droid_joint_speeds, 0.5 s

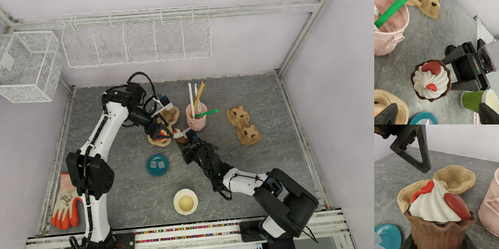R joints 41 100 38 45 6 8, 358 -10 114, 77 55 -32, 55 -83 -11, 42. L joints -17 130 123 -82 53 44, 385 44 177, -23 -76 -60, -79 -21 58, 91. Camera 54 -17 895, 43 -2 -90, -9 -100 -2

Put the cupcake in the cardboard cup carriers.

[-0.02, 0.03, 0.01, 0.06, -0.05, -0.02, 0.57, 0.00, 0.00, 0.00, 0.00, 0.00, 0.00, 0.01]
